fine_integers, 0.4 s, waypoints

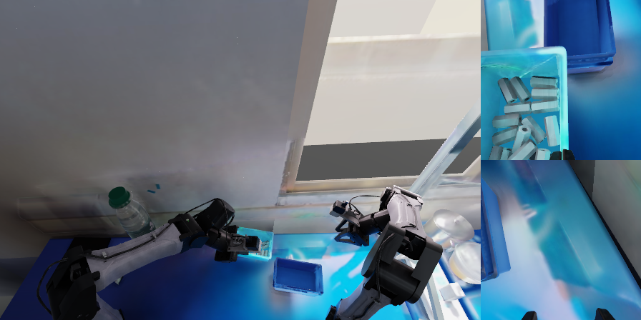R 261 -377 144, 15 59 -79, 89 -43 -15, 38. L 201 -56 165, -2 -65 -76, -96 22 -16, 2. Camera -109 -50 892, 70 0 -71, -3 -100 -2
26087,-37731,14431,-22392,-13359,-6249,3812,20051,-5563,16519,15642,-20744,7441,232

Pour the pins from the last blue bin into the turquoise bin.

26088,-37722,14439,-22396,-13349,-6253,3886,19140,-10928,19569,15951,-21472,7861,0
